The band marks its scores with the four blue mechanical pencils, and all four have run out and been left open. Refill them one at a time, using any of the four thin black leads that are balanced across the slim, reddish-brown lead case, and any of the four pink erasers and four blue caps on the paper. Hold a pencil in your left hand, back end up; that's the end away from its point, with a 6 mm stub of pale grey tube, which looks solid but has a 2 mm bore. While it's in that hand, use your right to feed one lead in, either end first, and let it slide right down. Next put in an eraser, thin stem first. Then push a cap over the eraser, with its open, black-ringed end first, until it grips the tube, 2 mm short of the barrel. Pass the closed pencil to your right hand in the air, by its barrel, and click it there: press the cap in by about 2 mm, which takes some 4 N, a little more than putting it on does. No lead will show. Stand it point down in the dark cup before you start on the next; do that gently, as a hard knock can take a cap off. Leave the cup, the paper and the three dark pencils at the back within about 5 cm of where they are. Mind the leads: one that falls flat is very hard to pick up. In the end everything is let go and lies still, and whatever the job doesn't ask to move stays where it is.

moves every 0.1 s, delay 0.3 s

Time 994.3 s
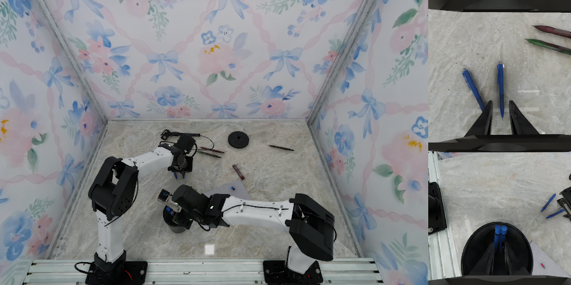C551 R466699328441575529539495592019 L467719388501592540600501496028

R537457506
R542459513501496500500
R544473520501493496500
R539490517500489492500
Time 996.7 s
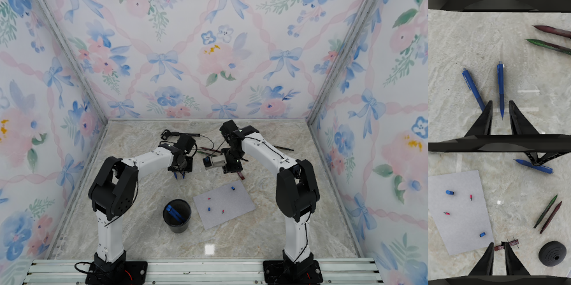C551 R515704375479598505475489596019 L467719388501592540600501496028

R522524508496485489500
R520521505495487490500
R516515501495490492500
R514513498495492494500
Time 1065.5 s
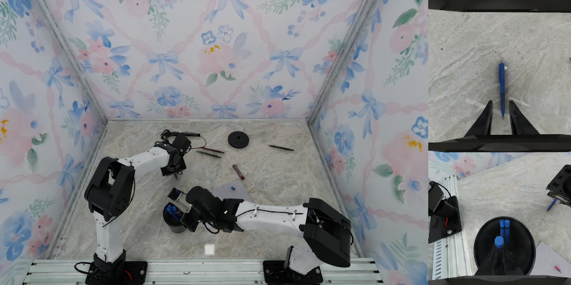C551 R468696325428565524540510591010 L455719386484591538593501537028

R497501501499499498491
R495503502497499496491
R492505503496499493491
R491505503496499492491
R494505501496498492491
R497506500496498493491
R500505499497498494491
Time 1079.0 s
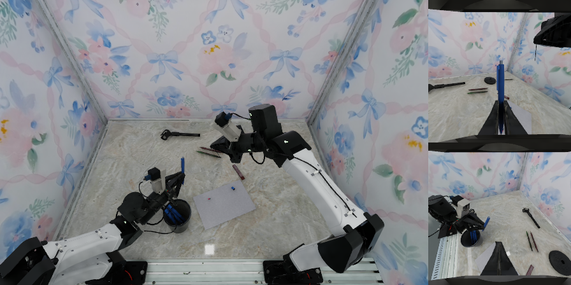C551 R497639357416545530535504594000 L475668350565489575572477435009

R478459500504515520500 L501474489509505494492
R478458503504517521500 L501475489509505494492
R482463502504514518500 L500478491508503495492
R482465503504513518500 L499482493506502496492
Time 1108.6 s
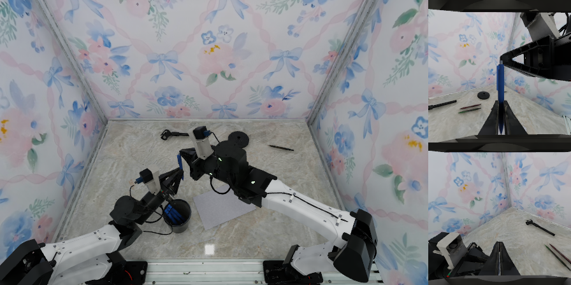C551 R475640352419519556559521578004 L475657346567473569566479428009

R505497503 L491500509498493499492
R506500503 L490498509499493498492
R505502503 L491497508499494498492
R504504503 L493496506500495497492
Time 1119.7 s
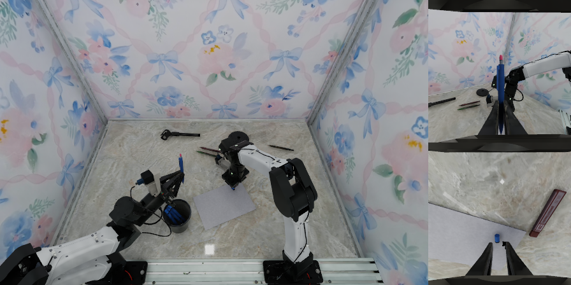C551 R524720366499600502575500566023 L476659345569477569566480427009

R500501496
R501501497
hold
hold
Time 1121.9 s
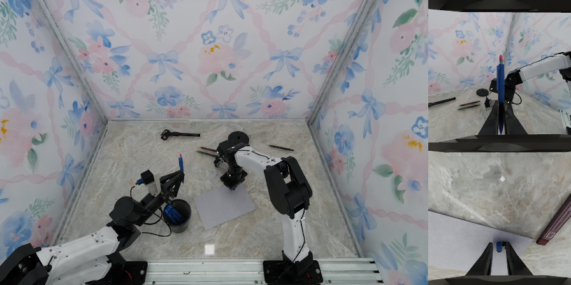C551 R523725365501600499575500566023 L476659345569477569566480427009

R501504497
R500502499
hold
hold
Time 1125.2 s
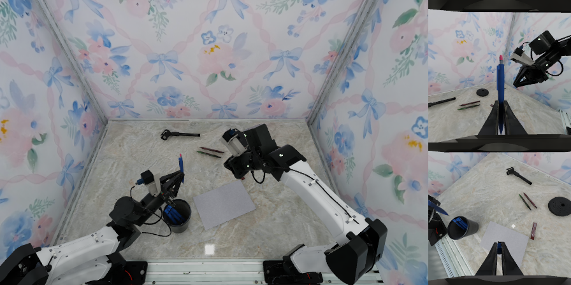C551 R509661355440569540567517572008 L476659345569477569566480427009

R457424498522503529492
R459430501521504528492
R464442505518505525492
R470452509516505523492
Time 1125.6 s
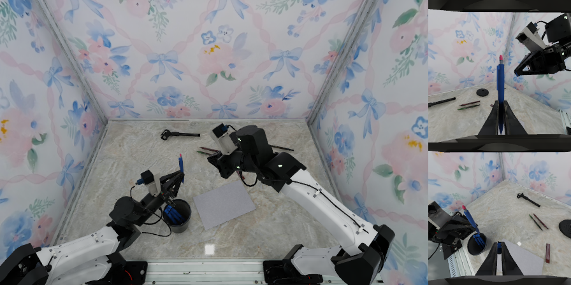C551 R493646351425548546560521577008 L476659345569477569566480427009

R479462510512505518492
R484467509511504516492
R487467507511503516492
R490469505511503515492
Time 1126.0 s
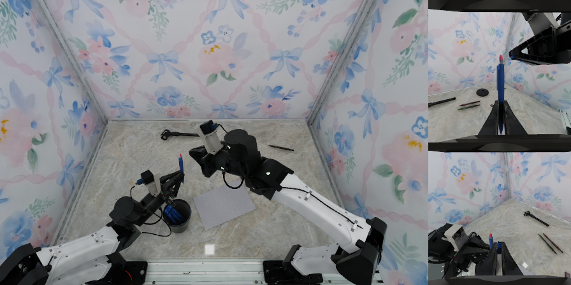C551 R481639351420532551558521578008 L476659345569477569566480427009

R492474502509502512492
R495476500508502510492
R497477499507502510492
R499479499506502509492
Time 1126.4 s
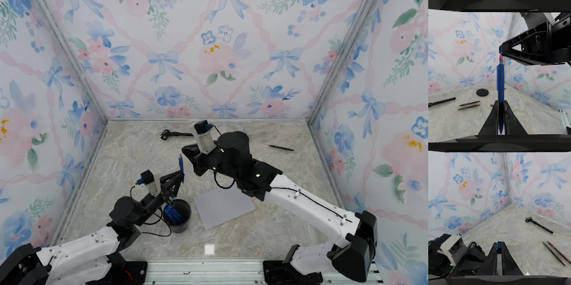C551 R476638353419524553558521579008 L476659345569477569566480427009

R499481499505502508492
R499481498505502507492
R500482498505501507492
R501483498505501507492
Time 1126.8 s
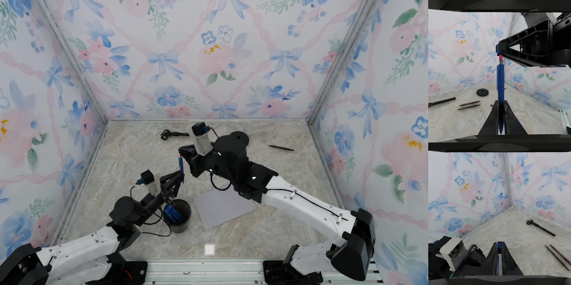C551 R475638352419522554558521579008 L476659345569477569566480427009

R502483499504501507492
R502483498504501506492
R502483498504501506492
R502483498504501506492
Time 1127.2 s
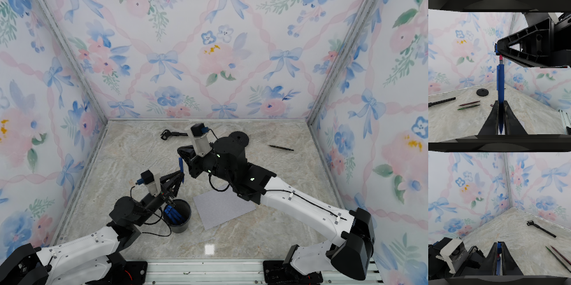C551 R474639352418520554558521579008 L476659345569477569566480427009

R502483498504501506492
R503483498503501505492
R503483498503501505492
R503484499503501505492
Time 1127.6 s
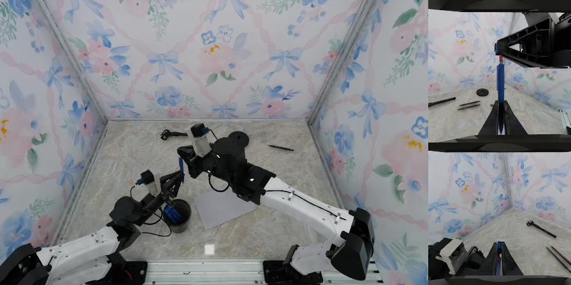C551 R474638352419520555558521579008 L476659345569477569566480427009

R504485499503501504492
R504488499502500503492
R503492499
R501497499
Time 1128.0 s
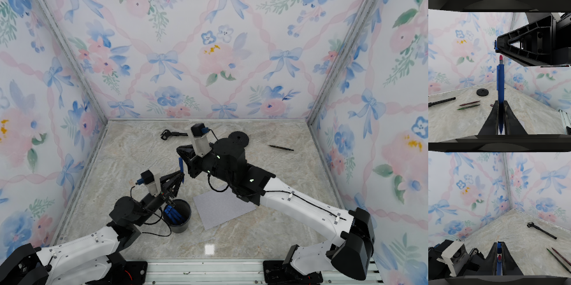C551 R474636352418516555558521579008 L476659345569477569566480427009

hold
hold
hold
R500503500
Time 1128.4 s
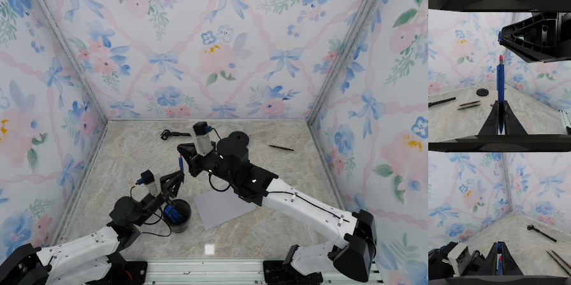C551 R475634352418514556558522579008 L476659345569477569566480427009

R500504500
R501506500
R501507500
R501508500499500499492
R501506500
R501505500499500499492
R501507500
R501507500
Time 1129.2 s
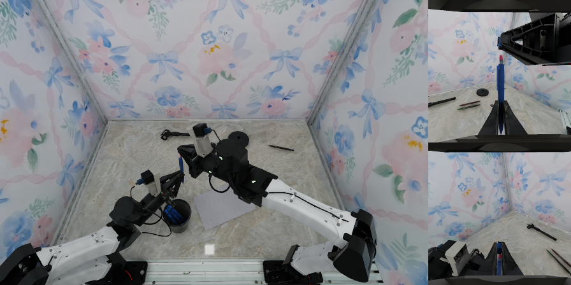C551 R475636352418515556558522579008 L476659345569477569566480427009

R502509500499500498492
R501509499
R501509498
R501510497
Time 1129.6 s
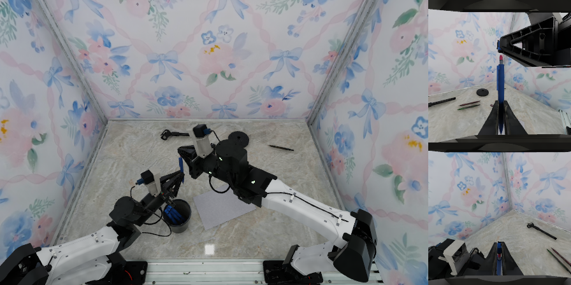C551 R475638352419517555558522579008 L476659345569477569566480427009

R500509496
R500512496
R500513497
R499513497
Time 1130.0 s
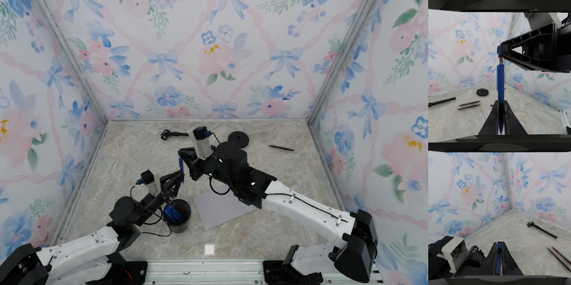C551 R475639351418516555557522579008 L476659345569477569566480427009

R499512497
R499513497498500497492
R499513498498500497492
R499513498498500497492
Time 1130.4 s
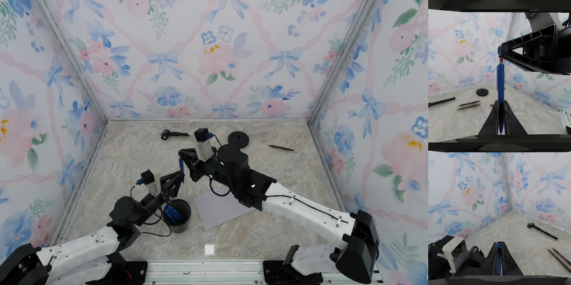C551 R475639351418514556558522579008 L476659345569477569566480427009

R499512498498500497492
R499511498498499497492
R499510498498499497492 L500498500
R499508498 L500498500
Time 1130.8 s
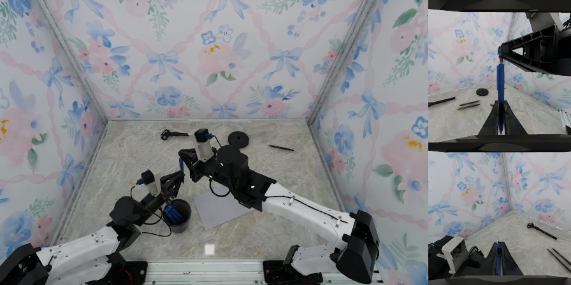C551 R475640351419514557558521578008 L476660345569478569566480427009

L499498500
L499498500
L499498500
L500498500
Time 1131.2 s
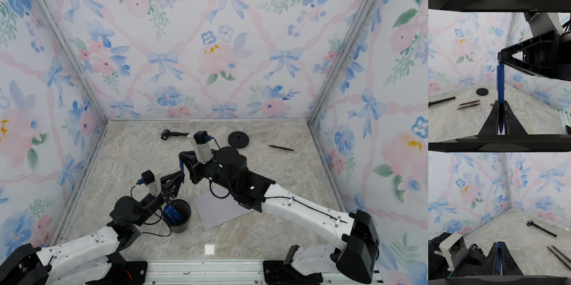C551 R475642350419516556559521578008 L476660345569478569566480427009

R499499500 L500498500
R499498501 L500498500
R499498501500500500528 L499498500
R499497501500500500528 L499498500
R499497501500500500521
R499491502 L501503500
R498488503502500504500 L501505500
R498486503503501504500 L501505500
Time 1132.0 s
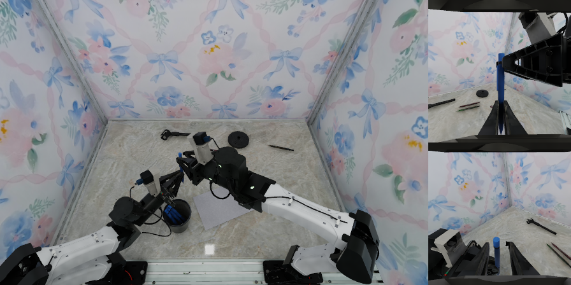C551 R475645350419521555559521578035 L476658345568475568566480427009

R498485503503501505500 L502505500
R499485504503501504500 L501504500
R499487503503501504500 L501503500
R501493501499500499500
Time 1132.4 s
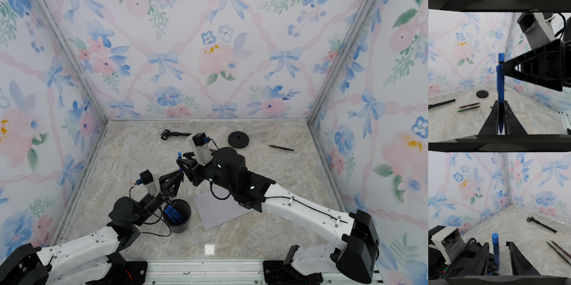C551 R475645350419521555558521578035 L476658345568475569566480427009

R503501498496498494500
R504510496491497487500
R505520495487496482500
R504531495484495478500
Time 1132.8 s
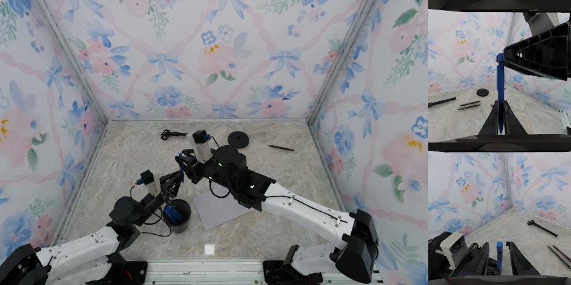C551 R475640350418518555558521579035 L476659345569477569566480428009

R504538494484495476500
R507538495486496479500
R508535495488496481500
R509531496488496482500
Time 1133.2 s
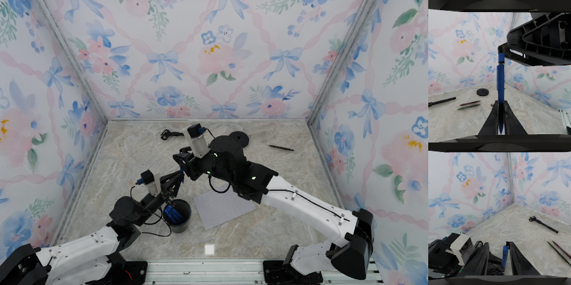C551 R473640349419532549557522579035 L476659345569477569566480428009

R507527497489496483500
R508523497491497486500
R508524496491497486500
R507523496491497485500
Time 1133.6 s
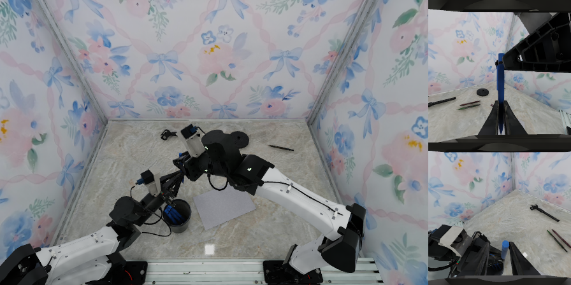C551 R473645348423548542557522579035 L476659345569477569566480428009

R507518498493498488500
R508517498494498490500
R510517496495499492500
R509513498497499494500
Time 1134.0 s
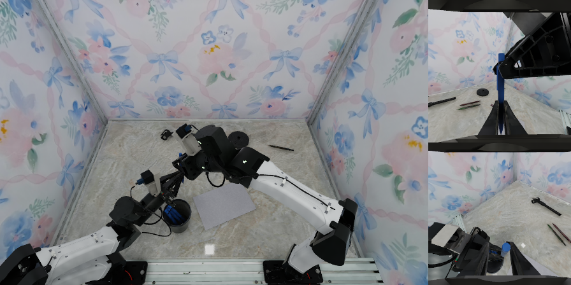C551 R472647348426557537557522579035 L476659345569477569566480428009

R508511499498499495500
R507510499498499496500
R506509499498500497500
R504506499
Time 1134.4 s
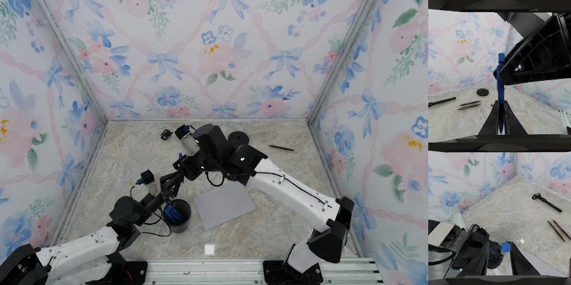C551 R473649347428560536557522579035 L476659345569477569566480428009

R502505499
R502504499
R501503500
R501502500
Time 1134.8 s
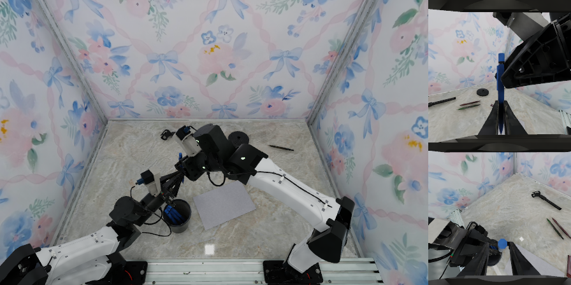C551 R474651347430562535558521579035 L476659345569477569566480428009

hold
hold
hold
hold
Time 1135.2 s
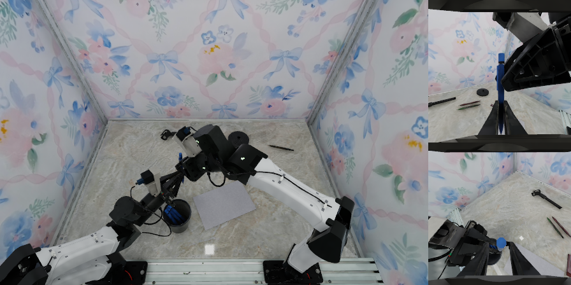C551 R474652347430563534558521579035 L476659345569477569566480428009

hold
R500496501
R499493502
R499493502
R499493501
R498494501501499500464
R498495501500499500464
R498495501501500500486
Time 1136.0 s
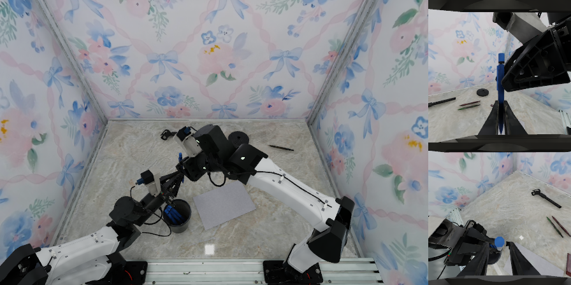C551 R475652347430563534558521578025 L476659345569477569566480428009

R498496501500500500491
R498497501500500501491 L500502500
R498497501500500501491 L500503501
R499497501 L500503500
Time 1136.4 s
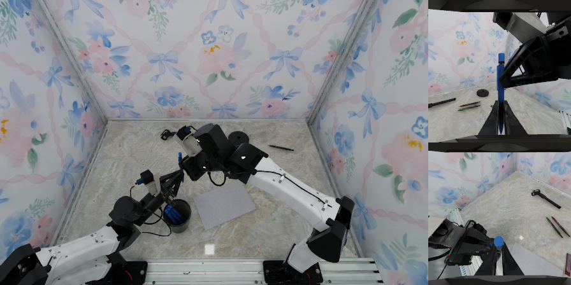C551 R475651347431563534558521579010 L476659345568476569566480428009

R499497501 L500503500
R499498501 L501503500500500500520
R499498501 L501503500499500500520
R499498501 L501503500499500500516
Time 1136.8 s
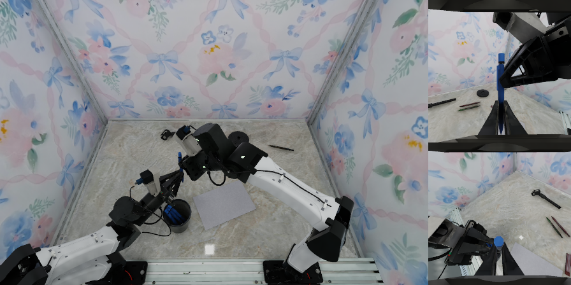C551 R475651347431563534558521579010 L476658345568476569566480428009

L500504501
L500504500
L500504500
L496502497
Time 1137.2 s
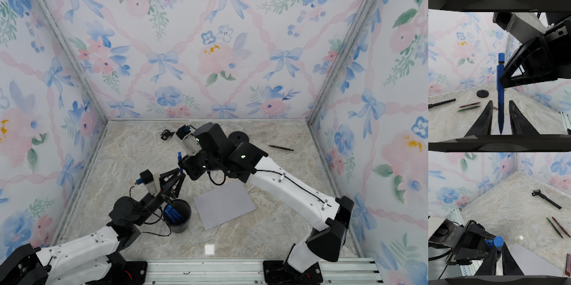C551 R475650347430563534558521579010 L476658345568476569566480428028

L493501494499501501500
L486494491496502505500
L482489488493504508500
L485481493488505512472
L493475499484508516472
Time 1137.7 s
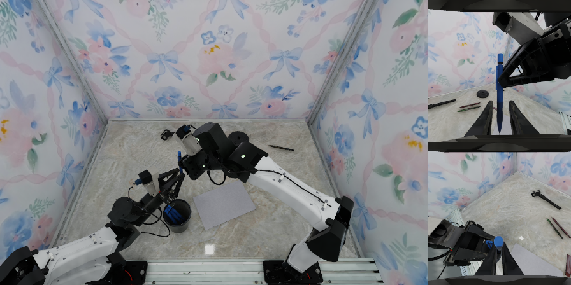C551 R474650348430563534558522579010 L474656344568475569566480427028

L501490502484508516491
L507502506480509518500
L511506508479510518500
L510500507482508516500
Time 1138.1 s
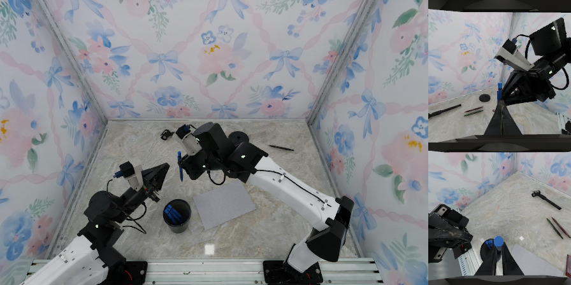C551 R474650348430563534558522579010 L466638343570479569566483427000

L509493507487507513500
L510497504488507512500
L510495505490506511500
L508493504492505509500
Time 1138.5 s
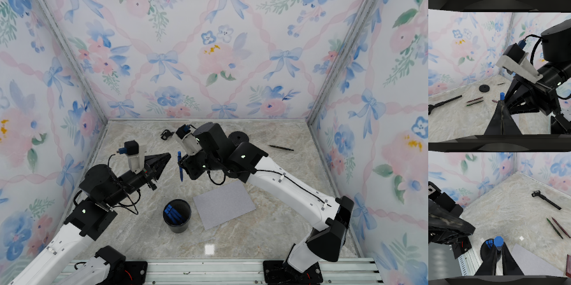C551 R474650348430563534558522579010 L470636347575501566564479426000

L505496502494504507500
L505501500496503505500
L505503500498503504500
L506503501499502503500
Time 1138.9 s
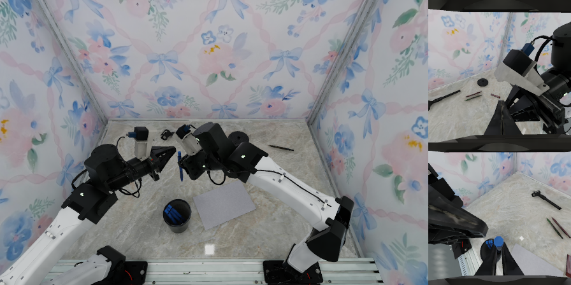C551 R474650348430563534558522579010 L473634351578513562563478426000

L506500502
L507497502
L507495502
L506495501
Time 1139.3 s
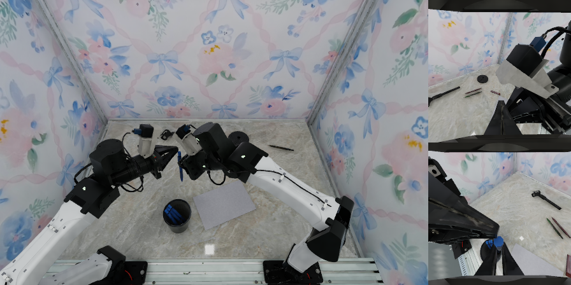C551 R474650348430563534558522579010 L474637352578518560563477426000

L503496500
L502496499
L501496499
L501496499
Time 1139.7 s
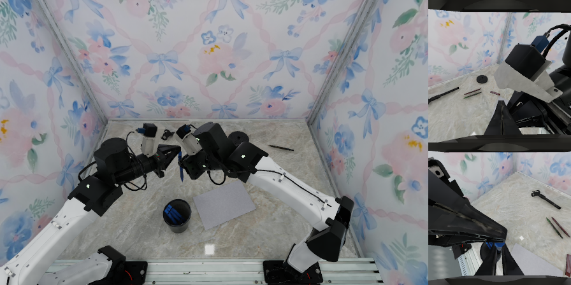C551 R475650348430563534558522579010 L476636353578517560563477426000

L501496499
L501496499
L500497499
L500497499
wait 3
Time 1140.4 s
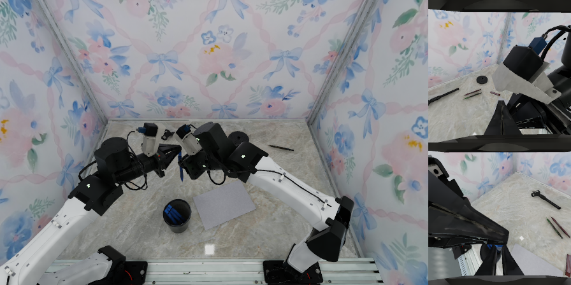C551 R474650348430563534558522579010 L476636353578517560563479425000

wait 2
L501502501
L502505502
L502508502
L503510503
L502511503
L503515503
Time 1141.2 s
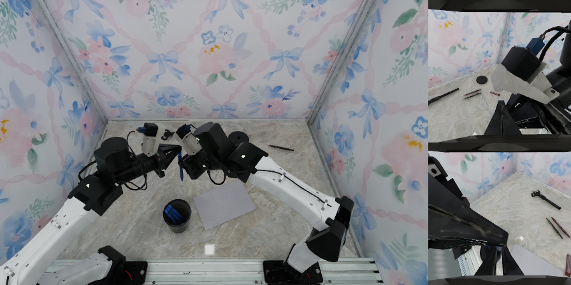C551 R474650348430563534558522579010 L477635352578517560562479425000

L503516503
L503516502
L502516502
L501516501497500502500
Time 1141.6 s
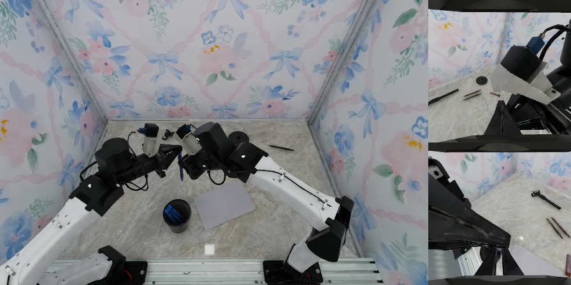C551 R474650348430563534558522579010 L477636353578515560562480424000

L501516501497500502500
L501515501497500502500
L501516501496500502500
L500515501496500502500
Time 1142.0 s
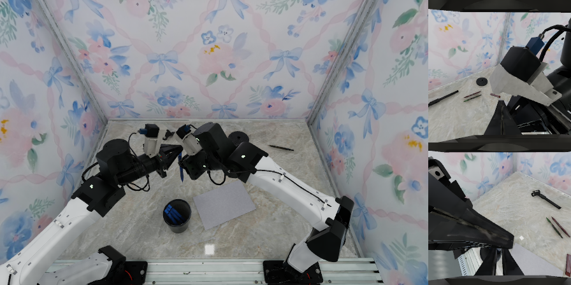C551 R475650348430563534558522578010 L477636353578515560562480424000

R499498500 L500513501497500502500
R499495500 L500510500497500501500
R499494500 L500508500
R499493501 L500507500
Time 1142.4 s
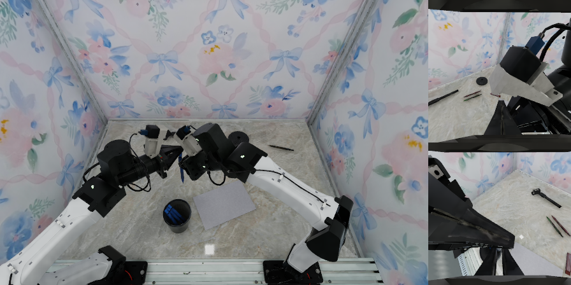C551 R475652348431564534558522578010 L478638353578515560562480424000

R499493501 L500507500
R499493501 L500507500
R498493500 L500507500
R499493500 L500506500
R499493500 L500505500
R499493501 L500505500
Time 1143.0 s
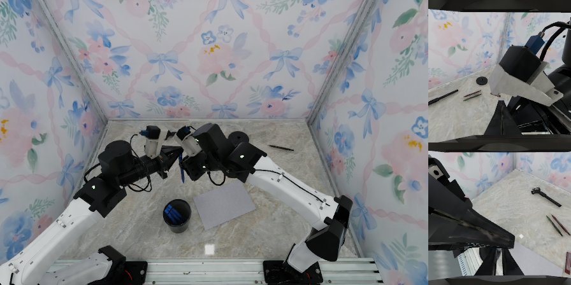C551 R475652348432565534559522578010 L478638353578515560562480424000

R499493500 L500505500
R499493501 L500505500
R499493501 L500504500
R499494500 L500504500
R498494500 L500504500
R499494500 L500503500
R499494501 L500503500
R499494501 L500503500
R499494500 L500503500
R499494500 L500503500
R499494500 L500503500
R499494500 L500503500
R499494500 L500503500
R499494501 L500503500
R499494501 L500502500
R499495500 L499503499
R499495500 L498503499
R499495500 L498503498
R499495501 L497504498
R500495501 L498504498
R500496502 L498504498
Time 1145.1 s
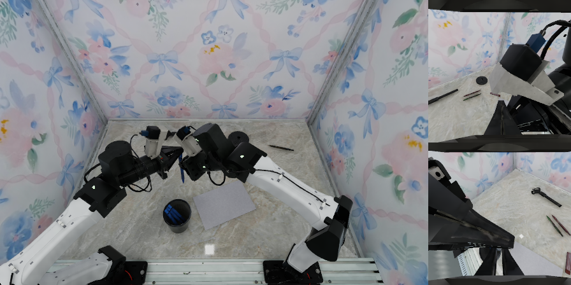C551 R475652348431564533558522578010 L477638353578515560562479425000

R500496502 L499504498
R500496501 L499504499
R500497501 L500505499
R501497501 L500505499
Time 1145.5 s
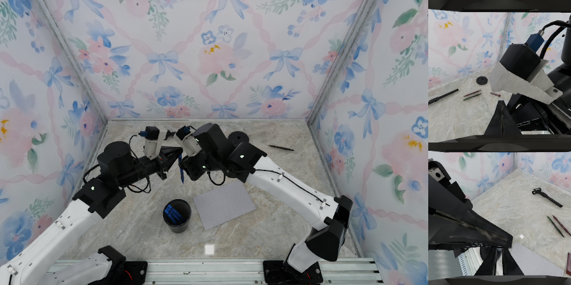C551 R475652348431564533558522578010 L477638353578515561562479425000

R501497502 L500505499
R501497501 L500505499
R500497501 L500504499
R500497501 L500503499
R501497501 L500503499
R500497501 L501503499
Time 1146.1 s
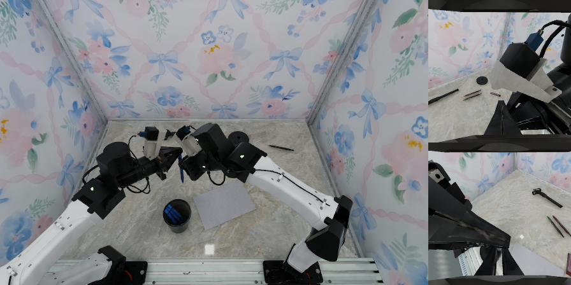C551 R474651348431564533558522578010 L477638352578515561563480425000

R500497500 L501503499
R500497500 L501503499
R500497501 L500503499
R500498501 L500503499
L500503498
L501504498
L501504498
R500501500 L501500500
R500502500 L501495501
R500504499 L497486499
R501507499 L494480498
R501511499 L485484502499498501500
